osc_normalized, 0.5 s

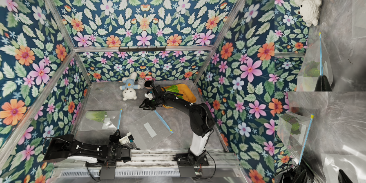R 333 18 140, 1 76 -65, 8 -65 -76, 43. L 166 200 98, 95 3 -30, -29 -22 -93, 2. Camera -124 52 890, 64 1 -77, 0 -100 -1

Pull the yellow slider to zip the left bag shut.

[-0.162, -0.270, -0.085, -0.125, -0.207, 0.071, 0.10, 0.004, 0.004, -0.044, 0.032, 0.005, -0.005, 1.00]
